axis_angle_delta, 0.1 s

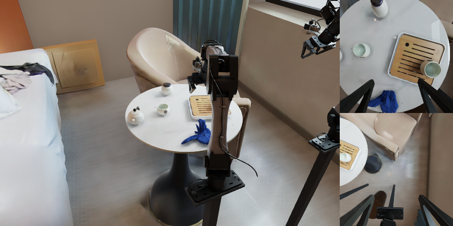R 273 -350 302, 46 0 -89, 2 -100 1, 92. L 423 146 152, 39 1 -92, -7 -100 -5, 92. Camera -483 705 761, 75 -33 -58, -41 -91 -1

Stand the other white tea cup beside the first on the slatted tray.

right position: 0.0 0.0 0.0
left position: 1.0 2.5 0.0; rotation: -0.48 -0.26 -0.83 5.1; gripper: 9.2
